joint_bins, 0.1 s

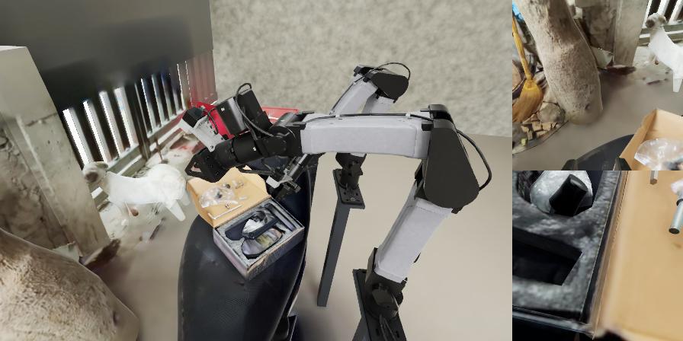R joints 18 73 20 9 -17 -39, 269 -80 46, 54 51 -67, 82 -51 27, 28. L joints -18 84 74 -20 0 0, 434 96 276, 83 -25 -50, -30 -95 -2, 27. Camera 235 607 625, 9 -82 -56, -99 -11 0

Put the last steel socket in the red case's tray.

128 128 128 128 128 128 68 128 128 128 128 128 128 78
